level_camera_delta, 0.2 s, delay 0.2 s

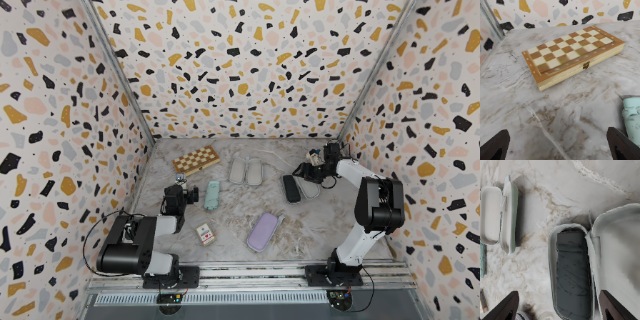R 298 766 549, -51 79 34, 85 53 3, 77. L -248 788 494, -10 44 89, 99 7 8, 94. Camera 870, 1 77 64, 100 -1 0

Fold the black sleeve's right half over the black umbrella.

R551470488496499484515 L500500500
